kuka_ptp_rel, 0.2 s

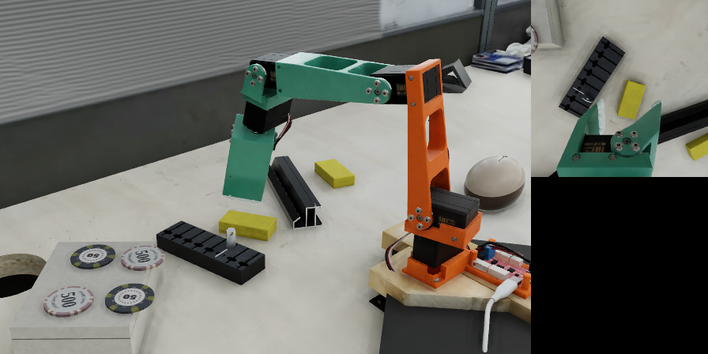R joints 23 3 -6 73 -48, 188 -75 72, 21 -11 -97, 18 -97 14, 47. Camera 20 499 352, 22 -88 -42, -97 -24 -1

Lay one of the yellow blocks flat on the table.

PTP_REL {A1 1.01, A2 5.62, A3 -4.67, A4 1.84, A5 -2.32}
GRIP(45.7)
